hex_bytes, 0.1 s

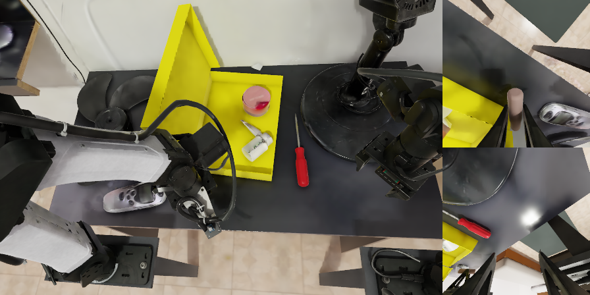R 237 583 180, -11 99 -9, 65 1 -76, 64. L -133 655 180, 1 100 1, -87 1 -49, 20. Camera 715, -11 91 41, 99 12 0

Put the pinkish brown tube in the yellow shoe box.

8008008008008008004C68137CF7877E87F07C2D07
